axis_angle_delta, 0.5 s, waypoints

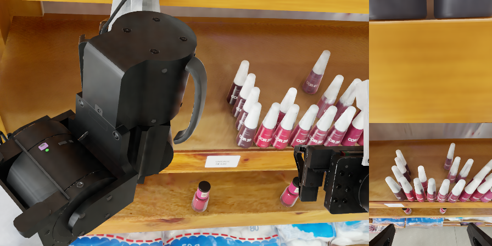R 276 -270 307, 84 2 -54, 1 -100 -1, 94. L 378 -18 422, 100 0 -7, 0 -100 -2, 21. Camera 0 -7 704, 63 -15 -77, -10 -99 11

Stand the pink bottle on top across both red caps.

right position: 0.0 0.0 0.0; gripper: 9.5
left position: 0.0 0.0 -0.1; rotation: 0.88 -0.24 -0.41 0.5; gripper: 5.6
